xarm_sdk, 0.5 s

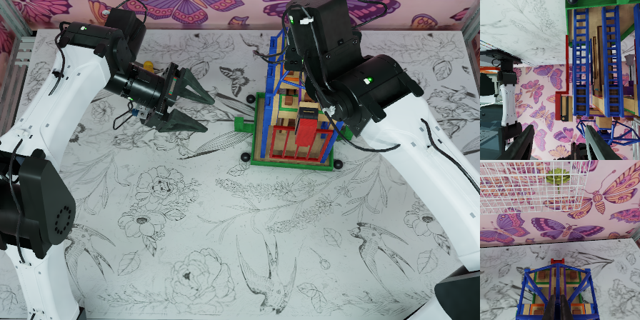R 459 -121 335, 86 -8 -51, -9 -100 0, 5. L 375 67 219, -17 -85 -49, 98 -20 1, 54. Camera 3 2 866, 40 0 -92, 0 -100 0
right.set_servo_cartesian([458.8, -121.3, 335.3, 180.0, -59.5, -5.3])
right.set_gripper_position(46)
left.set_servo_cartesian([374.7, 67.1, 219.3, 178.8, 60.4, 77.4])
left.set_gripper_position(494)

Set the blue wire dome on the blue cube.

right.set_servo_cartesian([458.3, -118.8, 331.1, 180.3, -59.4, -5.3])
right.set_gripper_position(0)
left.set_servo_cartesian([374.8, 67.1, 219.5, 178.7, 60.4, 77.3])
left.set_gripper_position(502)
